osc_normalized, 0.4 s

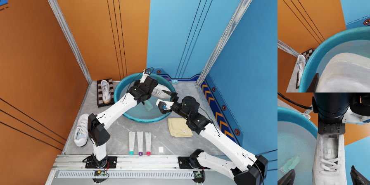R 299 -77 319, 73 66 -17, 50 -34 80, 93. L 425 60 332, 90 21 -38, 3 -90 -43, 15. Camera -124 57 882, 64 1 -77, 1 -100 0

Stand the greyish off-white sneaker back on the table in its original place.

[0.009, -0.001, 0.008, -0.019, -0.019, 0.020, -0.96, -0.027, -0.025, -0.010, -0.007, 0.009, 0.013, 1.00]
